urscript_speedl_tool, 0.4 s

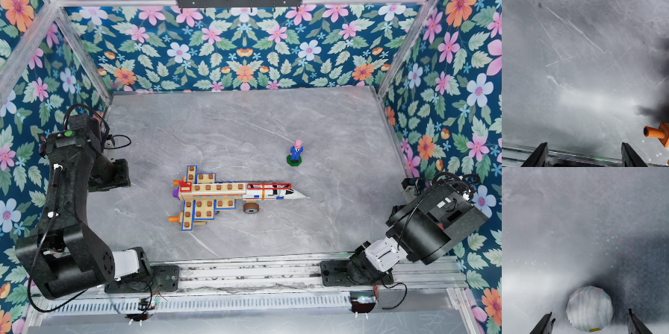R 485 849 319, -2 97 26, 100 1 3, 58. L -366 705 362, -4 99 13, 98 1 20, 54. Camera 877, 1 86 51, 100 -1 0

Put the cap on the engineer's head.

speedl(in_tool([0.000, 0.001, 0.016, 0.00, 0.01, 0.00]), a=5) # right
rq_move(104) # right
speedl(in_tool([0.000, 0.000, 0.000, 0.00, 0.00, 0.00]), a=5) # left
rq_move(114) # left
